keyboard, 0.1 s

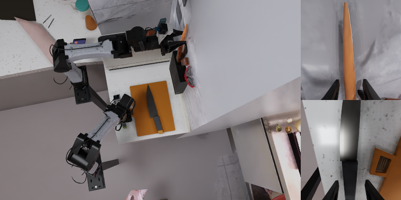R -144 1356 171, 2 100 2, 97 -2 23, 44. L 126 948 442, 99 -4 15, 15 -2 -99, 39. Camera 1382, 0 98 20, 100 0 0

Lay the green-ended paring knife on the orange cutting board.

R> x1
